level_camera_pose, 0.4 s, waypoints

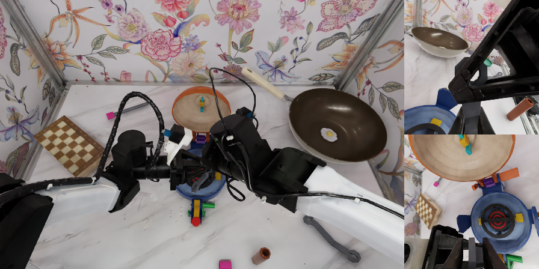R 26 493 300, -39 68 62, 82 57 -11, 24. L 15 533 283, 99 12 10, 13 -35 -93, 16. Camera 696, 1 81 58, 100 -1 0
R506623325461568562582557489024 L504633321599512510513465407016

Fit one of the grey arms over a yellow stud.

R506622325460567562581558489022 L504633321599511510513465407000
